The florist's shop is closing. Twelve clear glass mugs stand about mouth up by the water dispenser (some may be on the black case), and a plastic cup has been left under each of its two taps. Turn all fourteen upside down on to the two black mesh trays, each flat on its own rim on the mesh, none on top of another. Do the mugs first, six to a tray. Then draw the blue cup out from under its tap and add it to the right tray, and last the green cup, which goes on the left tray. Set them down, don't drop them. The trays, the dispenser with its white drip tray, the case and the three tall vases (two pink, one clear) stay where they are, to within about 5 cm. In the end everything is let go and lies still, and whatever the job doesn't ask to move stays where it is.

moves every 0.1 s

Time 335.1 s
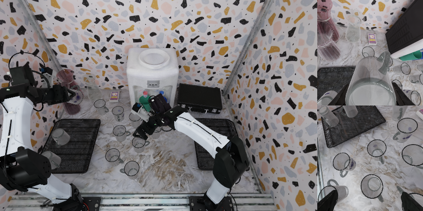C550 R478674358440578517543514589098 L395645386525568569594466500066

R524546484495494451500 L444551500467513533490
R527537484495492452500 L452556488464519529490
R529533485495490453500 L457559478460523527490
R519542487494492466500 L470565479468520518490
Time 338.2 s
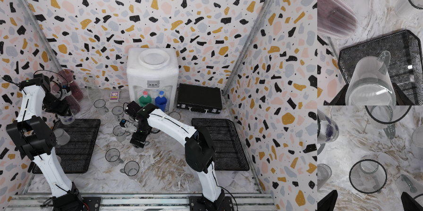C550 R479696354484598509534497594098 L378684385510597522598495481066

R487542505 L497544506503500502490
R491542504 L496541507504500502490
R493536504 L496535508505500503490
R496525503501502501500 L495523509506500503490
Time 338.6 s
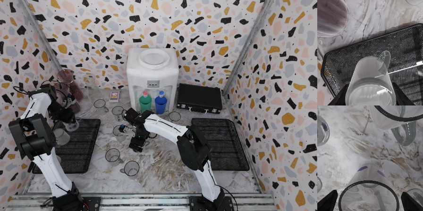C550 R477708354485599508533498594098 L378699385511597520598493481066

R496517503 L495519507505500503490
R498512502501501500500 L497513504504500502490
R501510500 L497510502503500502490
R502509499 L498507500
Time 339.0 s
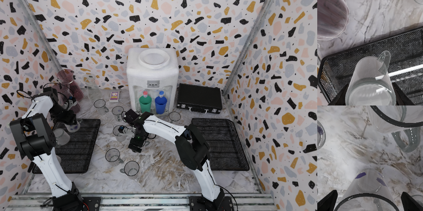C550 R476710355484598509533497594098 L378704386509597522598495481066

R503507499 L499506499
R503507499499502499460 L500506497500500501517
R503507499499502499460 L500506497500500500517
R504507499499502499474 L499506497499500500514
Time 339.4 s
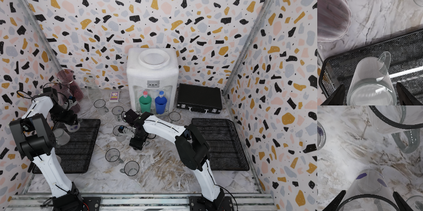C550 R475710355484598509533497594071 L377704386509597524598496481081

R504507499499501498484 L500507496
R504507498499501498483 L501506495
R504507498499501498483 L501506495
R504493498500501499490 L502492495
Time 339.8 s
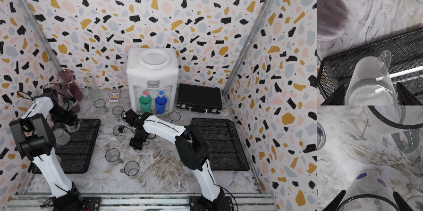C550 R475710355484598509534497594071 L377705386509597523598495481081

R504480498501501500490 L501476495
R504460496500505504490 L507452494505499497516
R504439495499508509490 L513431494510497495516
R497428498497517523490 L527428493523495485509
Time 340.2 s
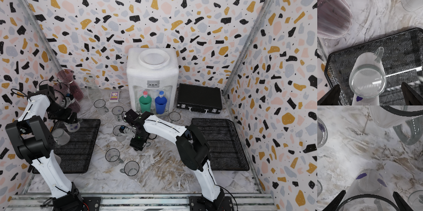C550 R477708353484599506538500592071 L379693384511595529598494483097

R487420504498526538490 L538435494534493476500
R486424508496530546490 L552454482536495467500
R488435510494530547490 L558466480535498463500
R486440511492527548490 L566468477534504460500
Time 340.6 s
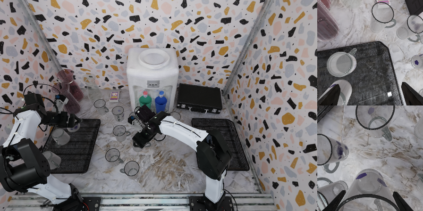C550 R478695352456590508560523576071 L394681373532576557595471486097

R485439511491524550490 L571464474533509458500
R485431510491520553490 L576459467529514457500
R485423511491517555490 L579455462526519457500
R486420511491512555490 L580453460520524459500
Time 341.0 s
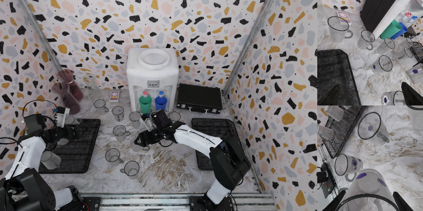C550 R478690351429570509563558551071 L416673359561541568575442468097

R487418510490507555490 L581454459516529460500
R490419507490501553490 L577456464510532466500
R494418504490497551490 L573459468506534471500
R497417502492491547490 L564461479505530478500
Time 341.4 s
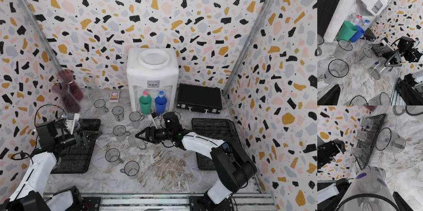C550 R478680353408538506538588528071 L439664348587510549539426446097

R500419500493486544490 L558465487504526484500
R503425499494482536490 L558469504504515490500
R507432497495480528490 L560471519505505494500
R507436499503486520490 L550480518505502497500
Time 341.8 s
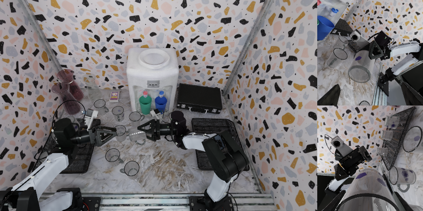C550 R479669355401510493509599510071 L459659345596501528518422440097

R505439505510494515490 L537485514505501498500
R503447506514498511490 L517485513506499499500
R502456506514500509490 L508486511506498499500
R503463505513501507490 L503489509505498500500
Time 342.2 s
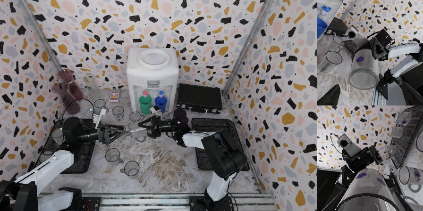C550 R479663355401504488503599510071 L465657347596500527517422439097

R503465505513501507490 L503491508504498500500
R503466505513501507490 L503491507504499500500
R503466506513501507490 L503491507504499500500
R502469505512501506490 L503493506504499500500
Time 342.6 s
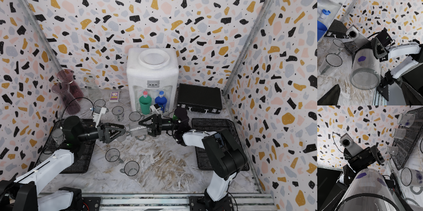C550 R479659356401502488500599514071 L466656348596499528518424438097

R502476502509501505490 L502497504
R501485499506501503490 L501499502
R501494499
hold
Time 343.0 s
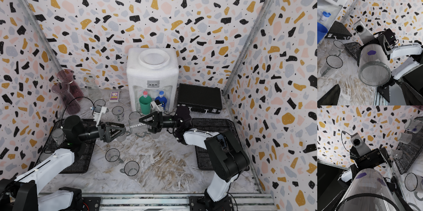C550 R480654356401499488496598522071 L466655349596499528518424437097

R500503501
R499503501
R500503501
R500503501
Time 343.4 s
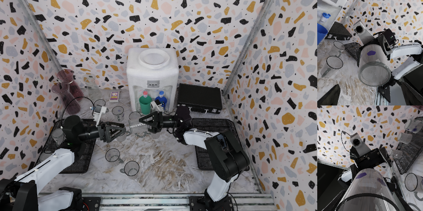C550 R480654356401499489496598522071 L466655349596499528518425436097

R499503501
R500503501
R500503501
R500503501
R500503500
R500502500
R500502500
hold
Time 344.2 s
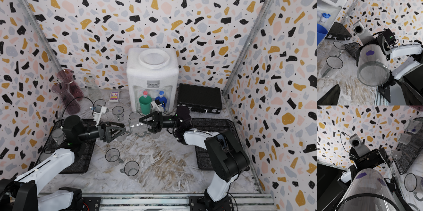C550 R480654356401499489497598521071 L466655349596499528518425436097

hold
hold
L508499505499499500500
L515497510499497500500
L523497512500497500500
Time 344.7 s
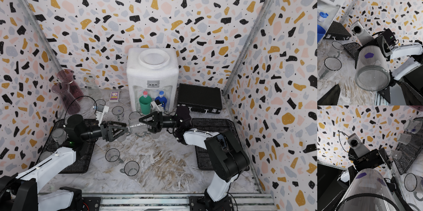C550 R480654356401499489497598521071 L470655350596499528518425436097

L525497513500496499500
L520498510500497499500
L515498508499498499500
L507497505499499499489
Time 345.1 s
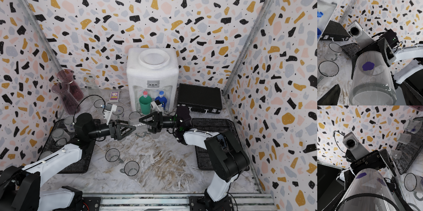C550 R480654356401499489497598521071 L477655352596500528518425436095

L504497502499500499489
L501498500499500499460
L501499500499500499461
L500499500499500499478
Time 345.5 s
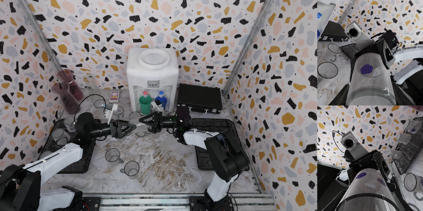C550 R480654356401499489497598521071 L477654352596499527518426436065

L500499500499499499484
L500499500499499499484
L500500500499499499484
R500500499500499500528
R501500499500499500528
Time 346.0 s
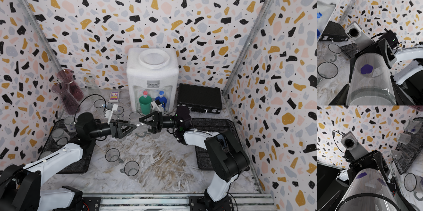C550 R480654356401499489497598521087 L477655352596499528518425436065

R510500498500498500521 L492500495499501500490
R519502497499497499500 L484500490500503500490
R533508504504504497500 L465502490498499503490
R541514510509511494500 L448503491497494505490
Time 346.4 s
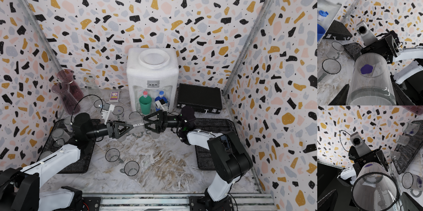C550 R487654357400499493497597525098 L471655352595501532521423439065

R536522515515518486500 L436507504495482513490
R527530519517523478500 L433517515491474521490
R520537519518521469500 L432524515487473527490
R519545519516518463500 L427524512485473530490
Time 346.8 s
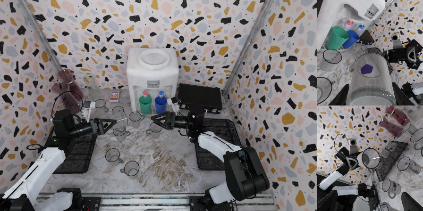C550 R495655362402514516519587545098 L450656359580519556549426454065

R520547520515512455500 L421527499483477532490
R521546517516507450500 L419528488480480533490
R522545512515499446500 L416529481477484534490
R522547506513492443500 L415531478473487535490
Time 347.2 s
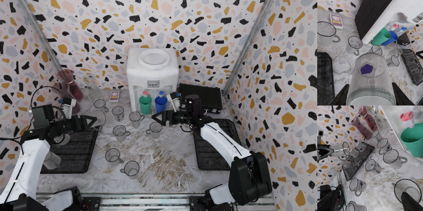C550 R500661372418546534557558559098 L422661362550551570580442485065

R519551503508484441500 L414531474467490535490
R519553500504478441500 L415529470463493535490
R519551495499473442500 L424522465458498534490
R519546491497469445500 L431517459453500532490
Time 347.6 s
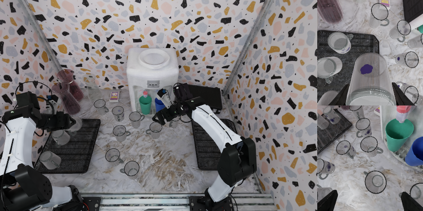C550 R503670378446578531565515575098 L395667361518584551596473510065

R518542487493465448500 L449510450449505526490
R517540485490462451500 L462505441446508521490
R511546487488466460500 L481516449456509512490
R506553487487471468500 L495526460467509504490
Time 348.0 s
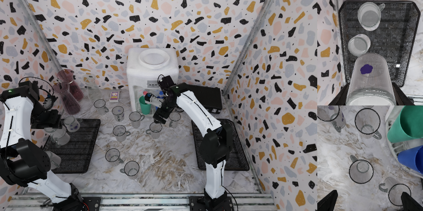C550 R504678381474594521539491591098 L381671355497599514599501513065

R502553484487482480500 L507531470479507497490
R498547484488491489500 L512530476487505494490
R498531485490497495500 L511520481491503494490
R499523488492499497500 L509509486494503496490
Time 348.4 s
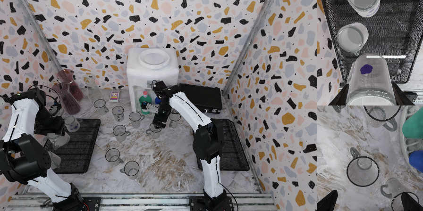C550 R504687379482597514529492595098 L382679351500600503599500511065

R499518490492499497500 L507500489496502497490
R499517489492499497500 L508500487495502497490
R500517488492499497500 L508500485494502496490
R500516488492499497500 L509500484494502496490
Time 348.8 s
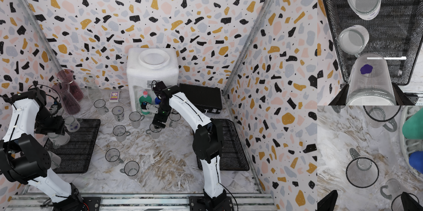C550 R503688379482597514529492595098 L382679352499600504599501510065

R500515489492499497500 L508500484494502496490
R501513490493499498500 L507500486495502496490
R501507492495500499500 L506499489496501497490
R500501495 L504499493498501498490
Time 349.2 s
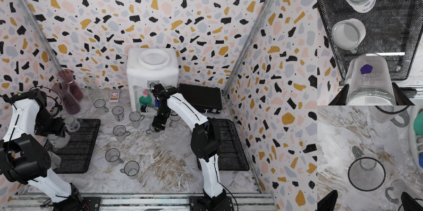C550 R504692377485599508528497596098 L383680349502600500600498508065

R499498497 L502499496
R499498498 L501499498
R499498499 L500498500
L500497501
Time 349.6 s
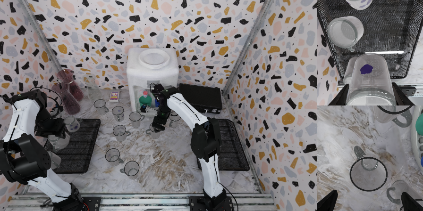C550 R504692376484599507528498596098 L384680348503600499600498508065

L500498501
hold
hold
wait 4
R497508502 L498511504
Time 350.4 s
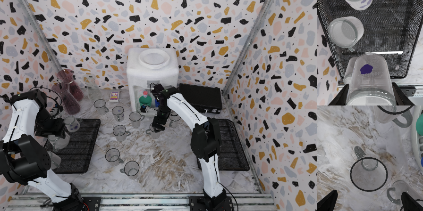C550 R503692376484599507528498596098 L384680348502600499600498508065

R493518504502500501500 L497523506502499501490
R490530506 L496538508
R487536509503500502500 L496547510503499502490
R487533511504501502500 L495545512504500502490
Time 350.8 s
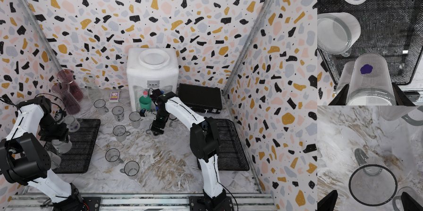C550 R502699375485599505528499596098 L385689347503600497600497508065

R488532511503501501500 L494543512505500502490
R491528509 L494535511504499502490
R494523508 L495531510503500501490
R497517506 L496523508
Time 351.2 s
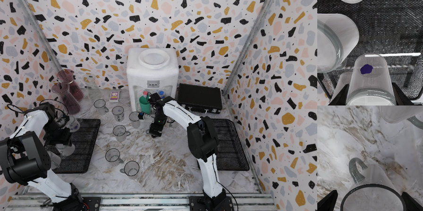C550 R500706375484598507528498596098 L384700348502600500600498508065

R499512506501500500500 L497520506
R499510505 L498517504
R500509505 L498515502498500499490
R500509504500500499460 L498512502498500499518
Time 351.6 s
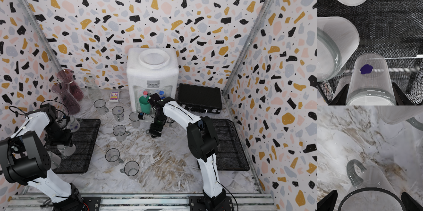C550 R499707376483598508528497596089 L384702349502600501600498508066

R500509504500500499460 L498511501498500499518
R500509504499500499473 L498510501498500499514
R501509503499500499483 L499510501
R501509503499500499483 L499510501
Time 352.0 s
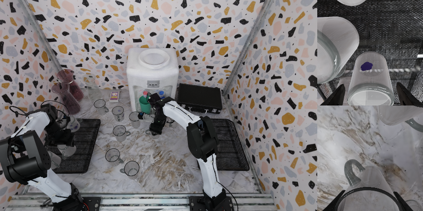C550 R499707376483598508528497596071 L384703349502600501600498508081

R501509502499500499483 L499509501
R501496502500501499490 L500495499
R502484501501501500490 L501480497
R502463499501502502490 L503452495500499499516
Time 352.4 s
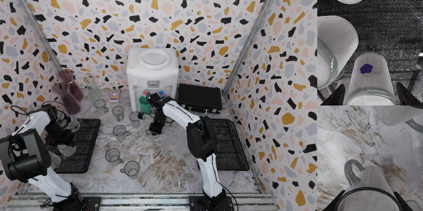C550 R499707376483598507528498596071 L384703349503600499600497508085

R502443497502504503490 L504429495501497499516
R490435505505513518490 L510432518519488493509
R479436512509523532490 L517447536535478488500
R476443509508527540490 L526463542544474478500
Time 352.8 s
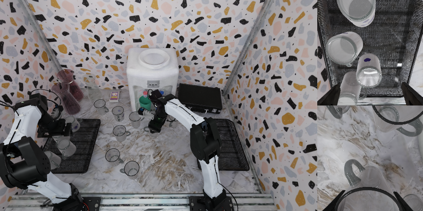C550 R497699375474596509539502592071 L386685355507598520598490517097

R476444511508528545490 L530468550549474473500
R474440512507525548490 L536461548549479467500
R472436511506523550490 L541450545551484464500
R470428507504519552490 L550437534549491460500
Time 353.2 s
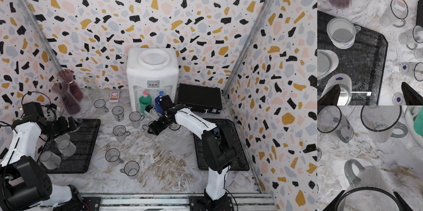C550 R493696372448584516560522577071 L396680364524576560584453527097

R469420503503516554490 L557428523548498458500
R467413500501510555490 L563423509544507457500
R467409497500507555490 L567422497541514458500
R465408496498501554490 L569429482535522462500
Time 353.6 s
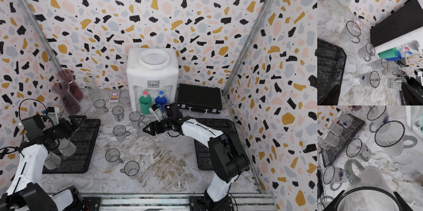C550 R486688369422560520557554561071 L413666364546534582556417502097

R465409493497497552490 L571434471531528466500
R465409490496492549490 L565446461527531473500
R466412487496488547490 L560456454524532479500
R468421479495482542490 L553467450521531486500
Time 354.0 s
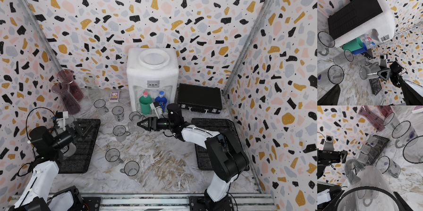C550 R477674368405528513531582549071 L430658354571500571525407475097

R472431470494478538490 L549474448520530491500
R476436465495477531490 L547483465517522495500
R479437464498479527490 L546492483515513497500
R484440472505486520490 L541493492511508499500
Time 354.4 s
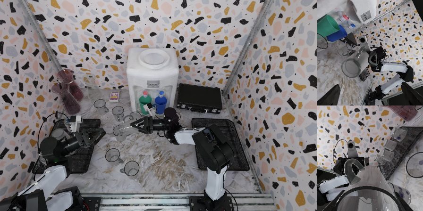C550 R469669361400507495505593536071 L444658346585489552511408463097

R488444482511493515490 L529493501508503500500
R494449492514498512490 L513491504507499500500
R498453498514501511490 L504492506506497500500
R500455500514501511490 L500491505505497500500
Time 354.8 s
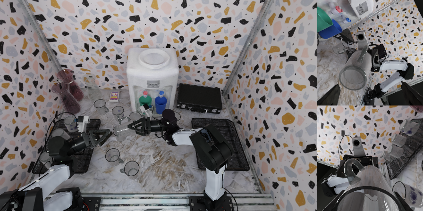C550 R467666356401502488498594533071 L451659345587488548509408461097

R500456500514501511490 L500490503506497500500
R500456500514502510490 L501489502506498500500
R500457500514502510490 L501489502506498500500
R500460500513502509490 L501490501506499500500
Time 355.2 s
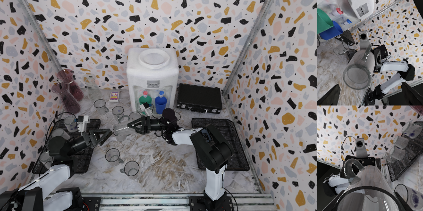C550 R466662356401500488496593536071 L451658346586487549509409460097

R501466499511501508490 L500490501506499500500
R501475498508501506490 L500492500505499500500
R501488499505501503490 L500495500
L500497499
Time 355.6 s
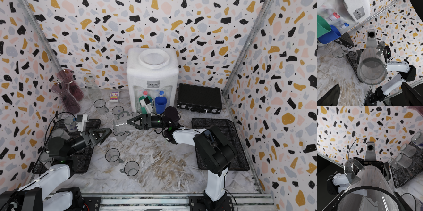C550 R467653355401494488489588545071 L451656346586485549510411456097

R500504502
R500505502
R500505502
R500505501
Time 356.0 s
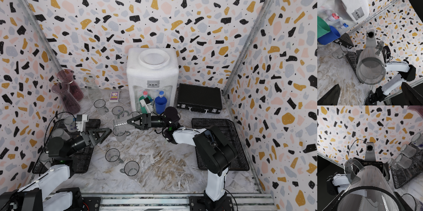C550 R467653355401494488489588546071 L451656346586485549510411455097

R500505501
R500505501
R500505501
R500504500
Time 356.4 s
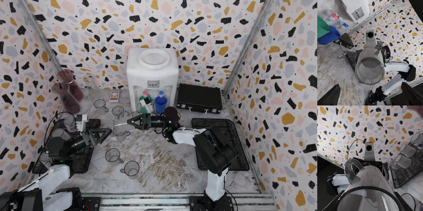C550 R467654356401495488490589545071 L451656346586485549510411455097

R500503500
R500503500
R500502500
hold
L506500509499498500500
